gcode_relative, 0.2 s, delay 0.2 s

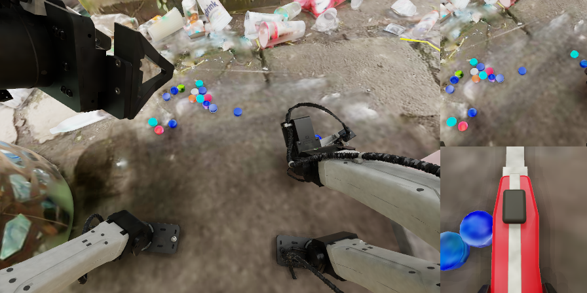R 273 -248 26, 44 -50 -75, -81 -58 -9, 35. L 222 121 412, 68 -33 -66, -44 -90 0, 94. Camera 57 -2 557, 38 7 -92, 9 -100 -4

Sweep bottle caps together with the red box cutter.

T1 G91 G1 X20.6 Y17.3 Z-1.4 A0.1 B0.2 C8.3 S0.0
